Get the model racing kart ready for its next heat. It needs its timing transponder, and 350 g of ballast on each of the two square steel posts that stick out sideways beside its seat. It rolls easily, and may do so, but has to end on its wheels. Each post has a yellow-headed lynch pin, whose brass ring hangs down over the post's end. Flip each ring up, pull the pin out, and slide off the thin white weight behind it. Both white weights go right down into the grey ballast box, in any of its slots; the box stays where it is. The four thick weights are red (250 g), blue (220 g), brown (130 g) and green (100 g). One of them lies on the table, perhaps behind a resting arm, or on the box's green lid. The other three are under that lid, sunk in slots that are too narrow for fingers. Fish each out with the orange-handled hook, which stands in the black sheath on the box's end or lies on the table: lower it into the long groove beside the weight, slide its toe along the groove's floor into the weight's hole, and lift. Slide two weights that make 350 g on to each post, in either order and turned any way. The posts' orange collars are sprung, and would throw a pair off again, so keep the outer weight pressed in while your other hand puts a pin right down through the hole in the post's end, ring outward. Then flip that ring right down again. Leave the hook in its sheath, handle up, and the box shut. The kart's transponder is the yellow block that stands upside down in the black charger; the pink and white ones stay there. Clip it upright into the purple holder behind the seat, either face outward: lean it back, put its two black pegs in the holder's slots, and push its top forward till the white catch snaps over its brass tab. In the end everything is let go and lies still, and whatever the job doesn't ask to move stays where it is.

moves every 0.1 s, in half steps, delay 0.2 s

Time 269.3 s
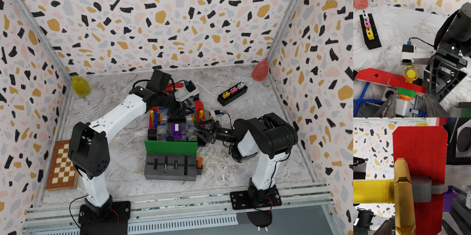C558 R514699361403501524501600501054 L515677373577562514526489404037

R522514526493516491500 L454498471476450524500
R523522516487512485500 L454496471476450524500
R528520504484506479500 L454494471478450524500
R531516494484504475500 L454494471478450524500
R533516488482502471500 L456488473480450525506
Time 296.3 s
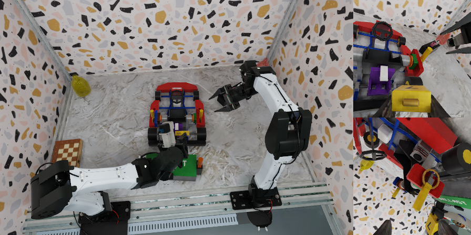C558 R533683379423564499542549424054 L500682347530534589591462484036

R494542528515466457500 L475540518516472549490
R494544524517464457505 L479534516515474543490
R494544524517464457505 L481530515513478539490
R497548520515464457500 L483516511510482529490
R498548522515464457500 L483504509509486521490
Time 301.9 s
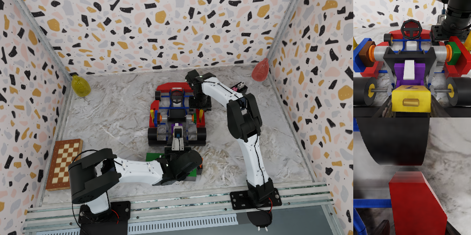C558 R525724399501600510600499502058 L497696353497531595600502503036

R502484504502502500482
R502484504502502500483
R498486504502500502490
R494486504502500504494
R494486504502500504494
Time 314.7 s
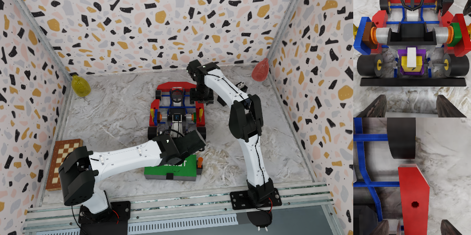C558 R526711400500599511600500500060 L496690350497570572600503501058

hold
hold
hold
hold
hold
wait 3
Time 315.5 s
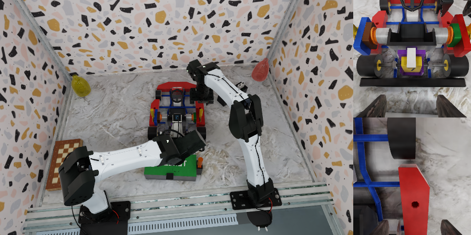C558 R526711400500599511600500500060 L496690350497569572600503501058

hold
hold
hold
hold
hold
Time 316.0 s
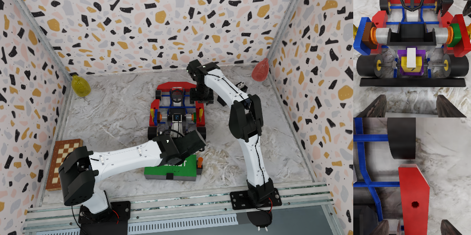C558 R526711400500599511600500500060 L496690350497569572600503501058

done
